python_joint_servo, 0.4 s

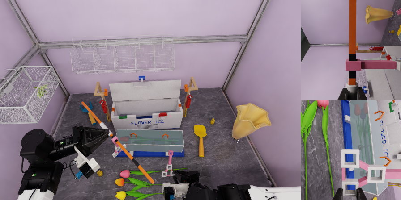R joints 86 41 26 -29 39 -28, 123 -98 140, 67 50 -55, 68 -12 72, 20. L joints 3 43 41 5 73 88, 206 149 351, 33 -94 1, 2 0 -100, 14. Camera -62 11 809, 67 -3 -74, -5 -100 -1
right.servo_j([1.498, 0.714, 0.445, -0.512, 0.684, -0.493])
right.gripper.move(0.020)
left.servo_j([0.051, 0.755, 0.709, 0.096, 1.270, 1.541])
left.gripper.move(0.014)

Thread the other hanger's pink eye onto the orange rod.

right.servo_j([1.736, 0.653, 0.448, -0.295, 0.935, -0.834])
right.gripper.move(0.000)
left.gripper.move(0.000)
